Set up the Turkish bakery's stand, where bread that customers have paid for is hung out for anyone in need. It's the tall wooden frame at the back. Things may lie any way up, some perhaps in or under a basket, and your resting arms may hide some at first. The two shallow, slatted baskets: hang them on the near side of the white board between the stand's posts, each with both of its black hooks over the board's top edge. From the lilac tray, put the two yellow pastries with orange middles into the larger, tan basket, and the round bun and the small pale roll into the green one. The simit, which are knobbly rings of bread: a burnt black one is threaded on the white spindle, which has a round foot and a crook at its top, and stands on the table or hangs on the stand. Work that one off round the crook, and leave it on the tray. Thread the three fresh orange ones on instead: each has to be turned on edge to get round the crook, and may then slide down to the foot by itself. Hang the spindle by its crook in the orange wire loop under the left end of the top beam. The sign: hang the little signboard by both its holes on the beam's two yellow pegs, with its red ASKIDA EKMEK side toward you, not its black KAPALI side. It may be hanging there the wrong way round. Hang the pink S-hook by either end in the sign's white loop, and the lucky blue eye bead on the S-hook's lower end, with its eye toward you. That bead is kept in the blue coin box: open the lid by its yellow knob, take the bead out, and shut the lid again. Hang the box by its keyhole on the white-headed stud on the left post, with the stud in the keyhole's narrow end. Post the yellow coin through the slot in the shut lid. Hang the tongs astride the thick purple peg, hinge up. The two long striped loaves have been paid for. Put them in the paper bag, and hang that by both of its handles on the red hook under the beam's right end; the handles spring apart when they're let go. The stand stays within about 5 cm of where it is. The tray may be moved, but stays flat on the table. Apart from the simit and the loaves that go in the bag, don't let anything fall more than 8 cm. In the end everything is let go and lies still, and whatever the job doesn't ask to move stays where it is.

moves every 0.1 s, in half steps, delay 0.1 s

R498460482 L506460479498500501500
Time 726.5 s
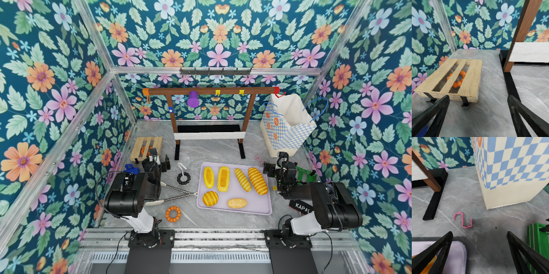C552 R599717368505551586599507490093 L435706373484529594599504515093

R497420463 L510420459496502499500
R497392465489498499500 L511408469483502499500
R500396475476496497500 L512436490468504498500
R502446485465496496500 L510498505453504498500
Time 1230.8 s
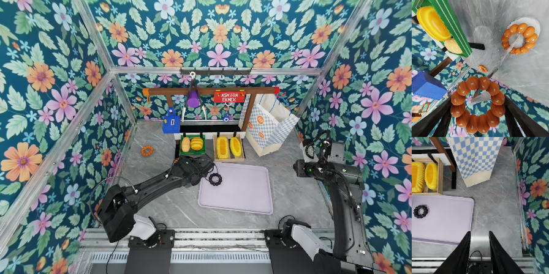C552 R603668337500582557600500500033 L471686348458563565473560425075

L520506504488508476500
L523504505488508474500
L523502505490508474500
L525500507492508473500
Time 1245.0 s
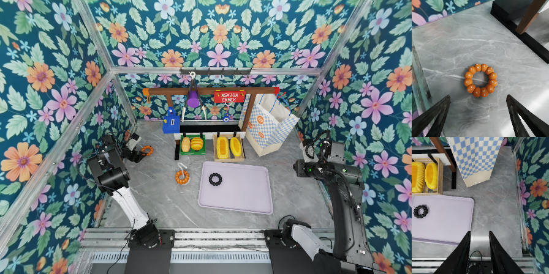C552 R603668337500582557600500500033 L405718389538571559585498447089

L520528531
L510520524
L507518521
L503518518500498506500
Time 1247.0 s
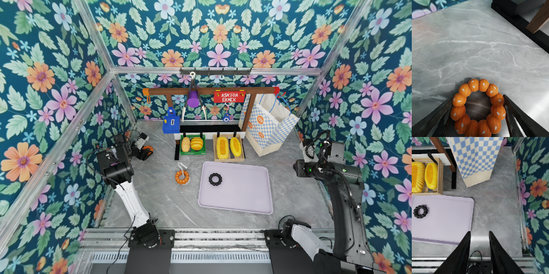C552 R603668337500582557600500500033 L411727397538571559584499446076

L499502496498500501495
L499502498500500500506
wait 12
L503464495
L505426490499500503500
L519416467496504508500
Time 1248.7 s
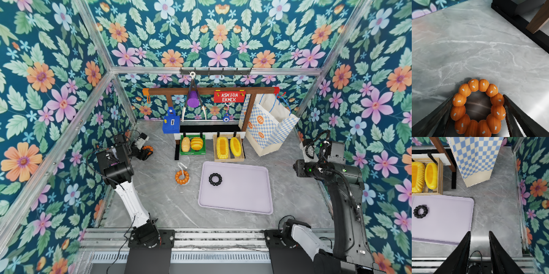C552 R603668337500582557600500500033 L411727397538571559584499447076

L530404449496506514500
L538408442499510517500
L546428433495512518500
L546446427493512519500
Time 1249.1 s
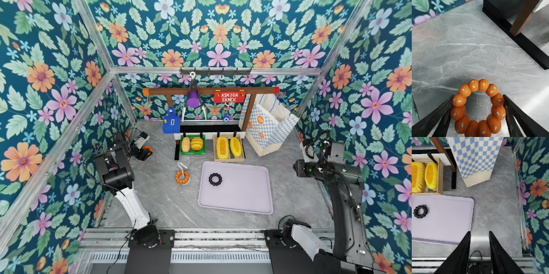C552 R603668337500582557600500500033 L414717390535576556583502445076

L545456423491512519500
L545450423496510520500
L544444427500510521500
L545444429502510520500
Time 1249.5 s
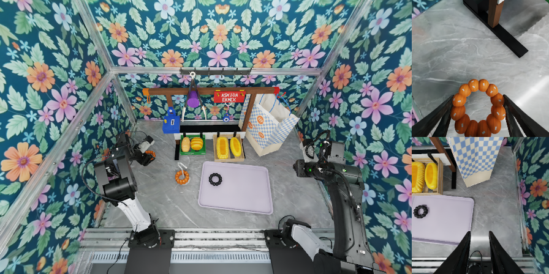C552 R603668337500582557600500500033 L422713378530581550580507440076

L550432432510508526500
L556424432518506530500
L563410434529504531500
L562398445539500530500
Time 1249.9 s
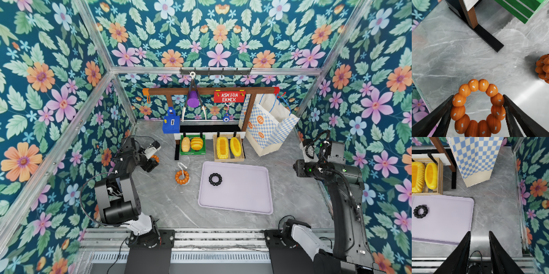C552 R603668337500582557600500500033 L432705365522583552574520436076

L559400448542494527500
L559404448543490524500
L553404450543486522500
L548402451545482522500
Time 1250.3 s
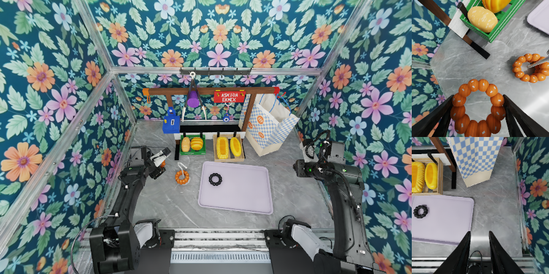C552 R603668337500582557600500500033 L445691354512574566565544439076

L538414461538484515500
L532430467532486507500
L528442475526488502500
L530444476525492499500
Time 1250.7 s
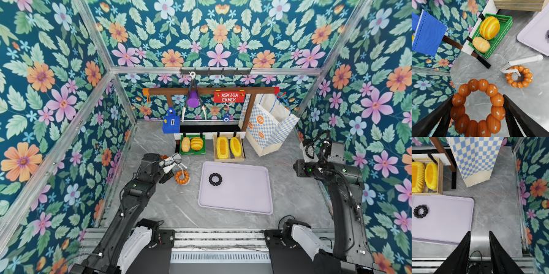C552 R603668337500582557600500500033 L456680347508560579559561447076

L540440473524496497500
L543438472525498494500
L545436471525500494500
L544430474527500493500
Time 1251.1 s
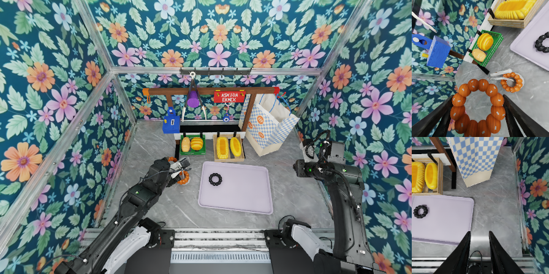C552 R603668337500582557600500500033 L466675342513553584554567449076

L549418468534496500500
L555402462542492506500
L544414474538488515500
L522442495531478524500
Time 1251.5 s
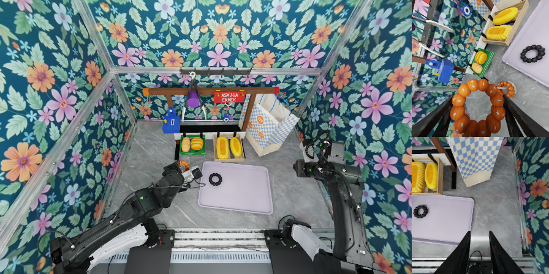C552 R603668337500582557600500500033 L480668333521543588543576452076

L491480519518472532500
L487500525511474536500
L485510526507480536500
L491514526503486537500
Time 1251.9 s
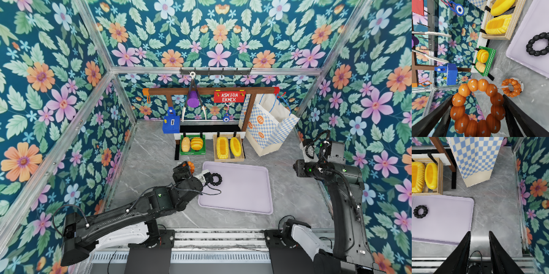C552 R603668337500582557600500500033 L484672335505542590526587458076

L494516527501488537500
L494524529498488540500
L492504521502490527500
L494498521503492522500
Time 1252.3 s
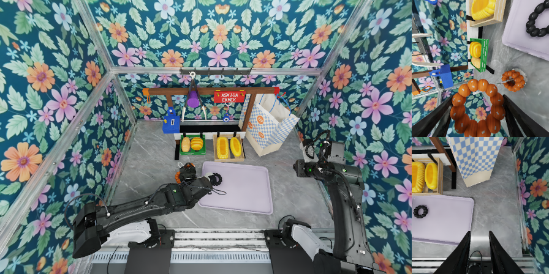C552 R603668337500582557600500500033 L484682338492546588506589454076

L496492520504492520500
L497498524505490522500
L498490520505492515500
L497482518507492510500
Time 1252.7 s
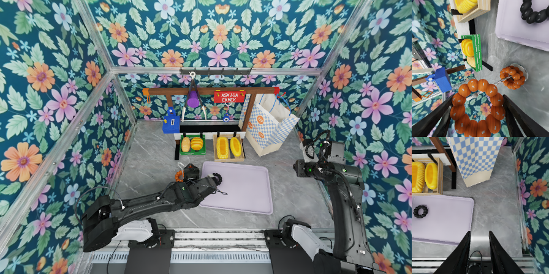C552 R603668337500582557600500500033 L485688340485548586494587451076

L497476518509492508500
L497480518507492510500
L497484518507492510500
L497482516507492510500
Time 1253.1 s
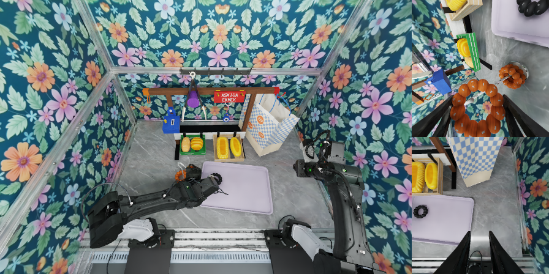C552 R603668337500582557600500500033 L485690341481548586488585449076

L497482516507492510500
L498480515507492508500
L496474514508492506500
L495470512509494503500
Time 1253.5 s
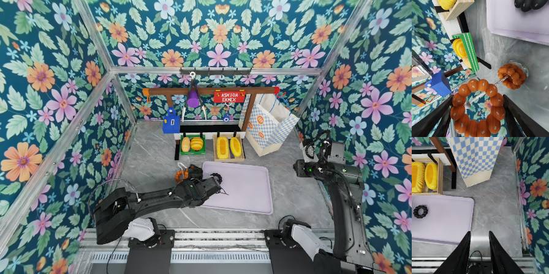C552 R603668337500582557600500500033 L485693342478548585483584448076

L493468511511494501500
L493468511510494499500
L493468511510494499500
L495468510510494499500
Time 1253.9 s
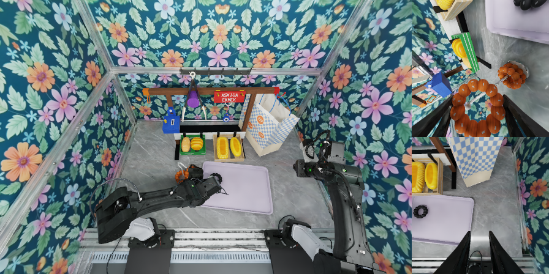C552 R603668337500582557600500500033 L485693342477548585482584448076

L496470508510494497500
L497478505508496498500
L496488501
L496494499
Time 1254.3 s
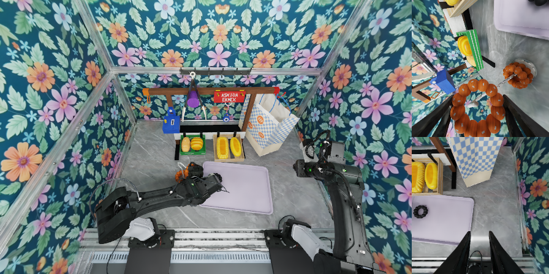C552 R603668337500582557600500500033 L485689343475544586483586451076

L497498499
hold
hold
hold
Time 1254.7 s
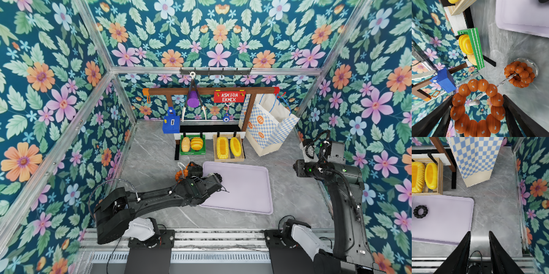C552 R603668337500582557600500500033 L485689343475544586483586452076

hold
L497502505496500495500
L493502511494502489500
L489500512495502491500
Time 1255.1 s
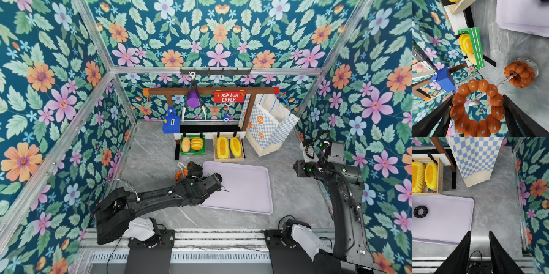C552 R603668337500582557600500500033 L484688344474544586485586452076

L491502511494506494500
L492514507491510499500
L492520507490510501500
L494520506487512498500
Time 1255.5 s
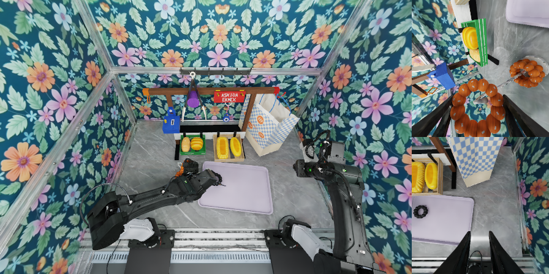C552 R603668337500582557600500500033 L480686346474544586490587452076

L498518507486512496500
L501516504485512492500
L505518503484512490500
L506518500484512490500
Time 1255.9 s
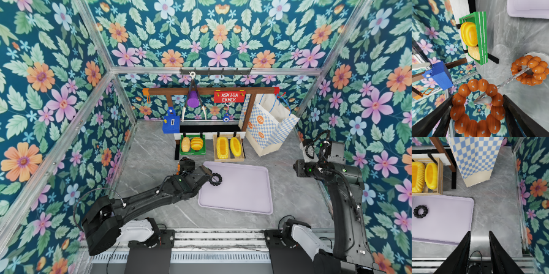C552 R603668337500582557600500500033 L477685348475547585492586450076

L507518502484512488500
L509516501484512488500
L509514501486512488500
L511512501486512488500
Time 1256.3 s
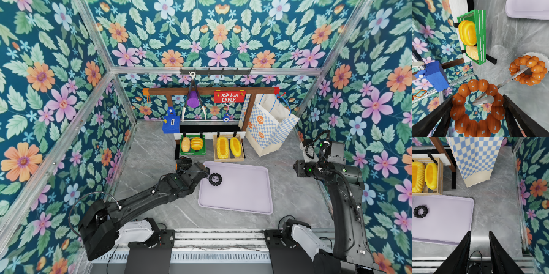C552 R603668337500582557600500500033 L475685349478552583497584446076

L511510501485512486500
L513508500485512486500
L515506502487512485500
L518504503487514485500
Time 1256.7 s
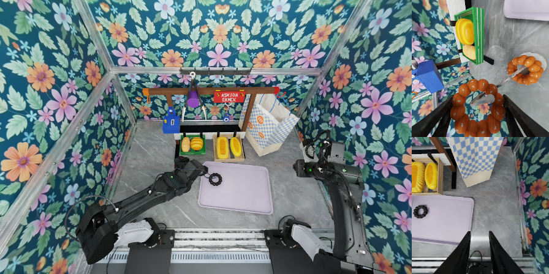C552 R603668337500582557600500500033 L473686349480557580501582442076

L518502503489514485500
L520502502488514483500
L521502502488514483500
L522502504488512483500
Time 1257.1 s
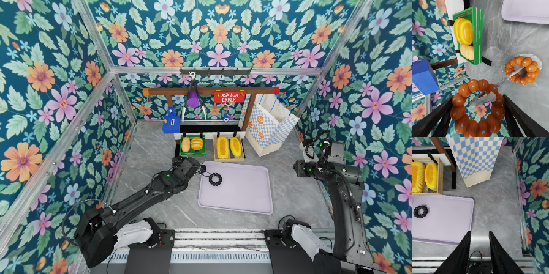C552 R603668337500582557600500500033 L472687349484561578506579439076

L522502504490512482500
L521500502490512482500
L521500502490512482500
L522498504490512480500
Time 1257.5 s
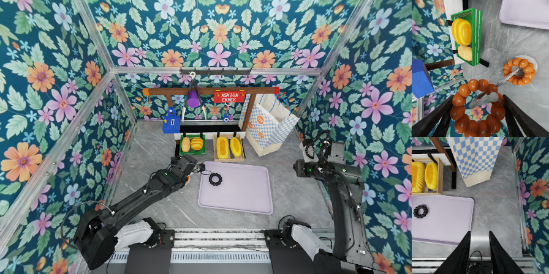C552 R603668337500582557600500500033 L471687350488565575510576436076

L522498504491512480500
L522498504491512480500
L523498501491512480500
L524498503491512480500
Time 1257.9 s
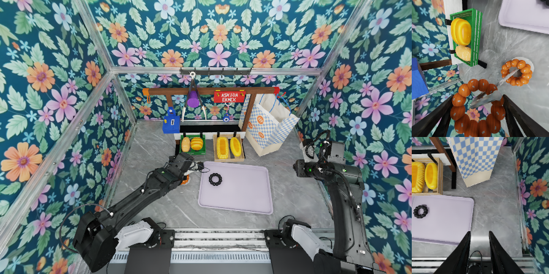C552 R603668337500582557600500500033 L470687350492568572515573433076

L524498503491512480500
L524496503491512480500
L526496502493514477500
L528496502493514477500
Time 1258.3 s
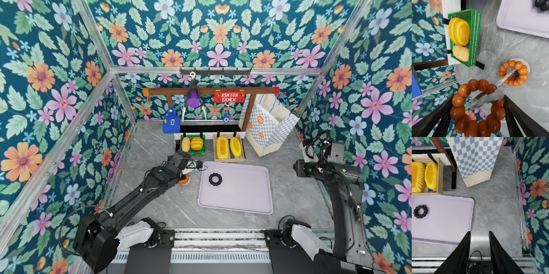C552 R603668337500582557600500500033 L470688350496572570519569430076

L528496502493514477500
L530496501493514477500
L528496502493512477500
L528496502493512477500
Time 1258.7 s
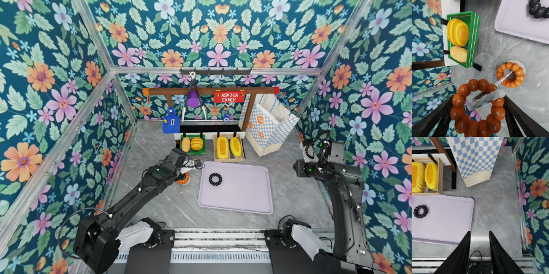C552 R603668337500582557600500500033 L469689350501574567523565427076

L528494504493512477500
L528494504493512477500
L528494504493512477500
L530498503493512477500
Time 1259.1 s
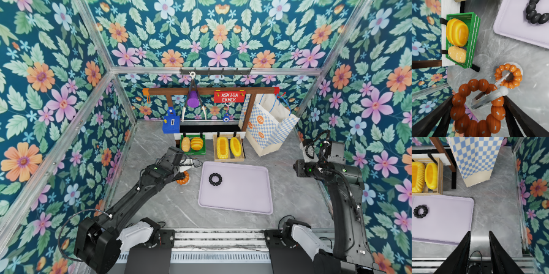C552 R603668337500582557600500500033 L469689351505576564528561426076

L530500501493512477500
L530498503493512477500
L528498504492512475500
L530500503492512475500
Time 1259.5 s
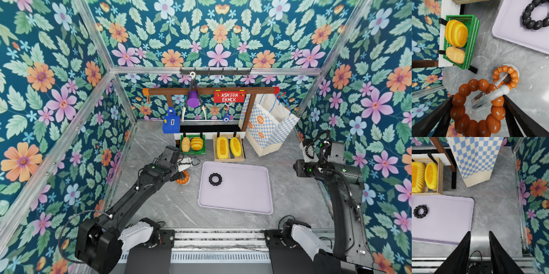C552 R603668337500582557600500500033 L469689351510578562532556424076

L530500503492512475500
L532500502492514475500
L532500502490514476500
L532500502490514476500
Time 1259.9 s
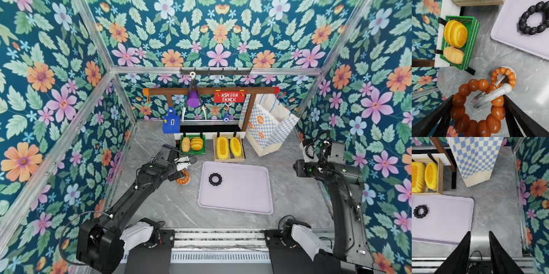C552 R603668337500582557600500500033 L468690351515579559536551422076

L534500502492514475500
L532500502492512475500
L532500501492512475500
L532500502492512475500
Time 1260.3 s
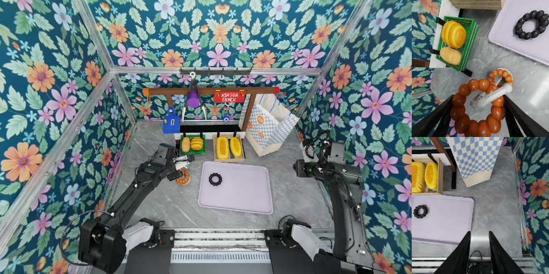C552 R603668337500582557600500500033 L468691351521580556539546420076

L532500501492514475500
L532500501492514475500
L532498502492514473500
L532500502492514473500
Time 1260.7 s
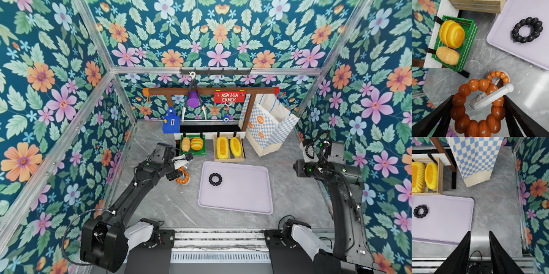C552 R603668337500582557600500500033 L468692351526581553542540419076

L532498502492514473500
L532498501493514473500
L532498501493514473500
L532498501493514473500
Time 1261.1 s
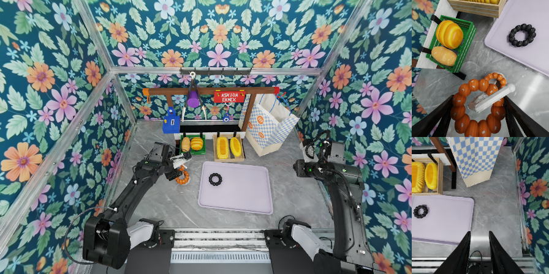C552 R603668337500582557600500500033 L468692351532581550545533417076

L534500500492514473500
L534500500492514473500
L534500500493514473500
L532500501493512473500
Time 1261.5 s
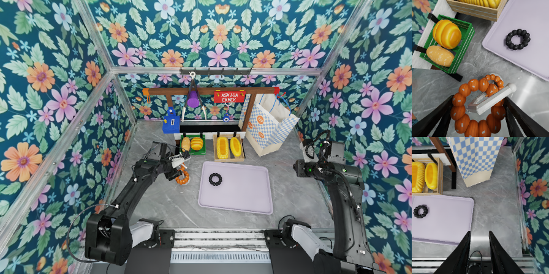C552 R603668337500582557600500500033 L469694351537580546548526416076

L532500501493512471500
L532500501493514471500
L532500502495514470500
L530502503497514471500
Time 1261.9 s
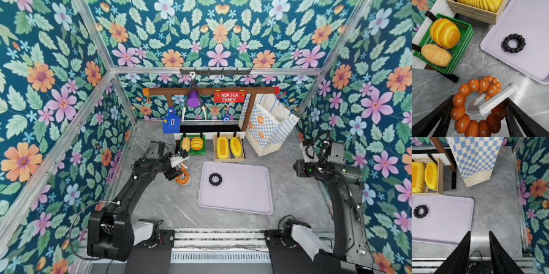C552 R603668337500582557600500500033 L469694351543579543550519415076

L530504503497514471500
L532510502498512473500
L533516498496514474500
L532514496497514478500
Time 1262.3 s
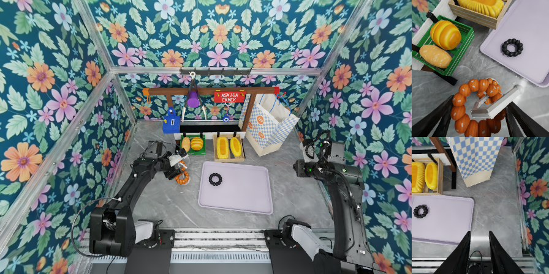C552 R603668337500582557600500500033 L469695352548577542551514415076

L527514493496512480500
L526516490495510483500
L524520488495510485500
L523522486493510485500
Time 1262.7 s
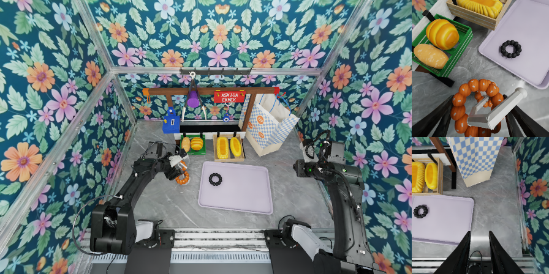C552 R603668337500582557600500500033 L470697352550576541552511415076

L522518489493510485500
L522512491496510487500
L521508493498512486500
L521506493498512488500
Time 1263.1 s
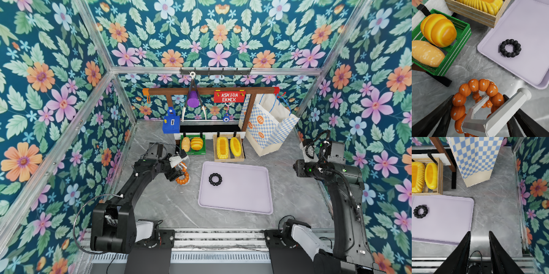C552 R603668337500582557600500500033 L470698351551577540552509415076

L521506493498512488500
L523506493498512488500
L521504493500510487500
L519498494501510489500
L513494496502508493500
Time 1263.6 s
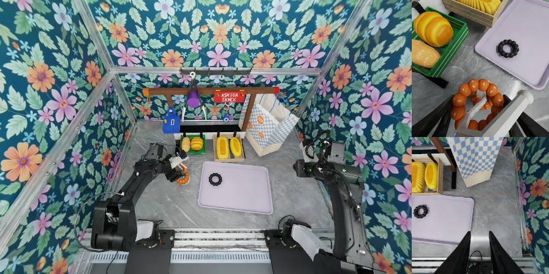C552 R603668337500582557600500500033 L471700351554576537551506414076

L508494500503506495500
L504496499
hold
hold
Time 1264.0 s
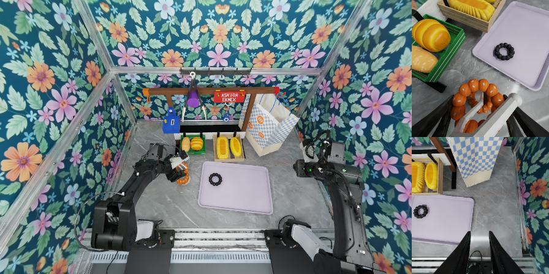C552 R603668337500582557600500500033 L473699351557573536549505413076

hold
hold
L498502501499498503515
L498502501499498503515
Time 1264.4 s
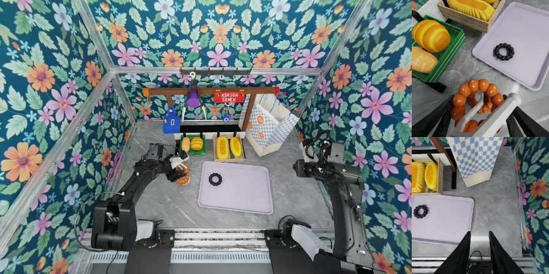C552 R603668337500582557600500500033 L473699351557573536548506413078

L498502501499498503510
hold
hold
hold
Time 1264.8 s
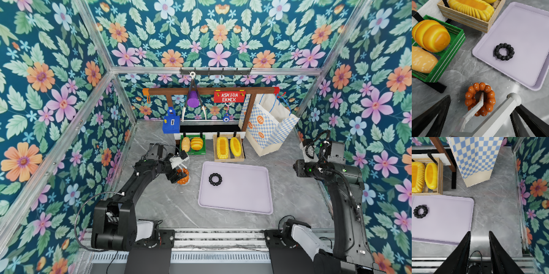C552 R603668337500582557600500500033 L473699351557573536548506413089

L482480489
L464458478
L450434468
L448418462
L474440464501508497500
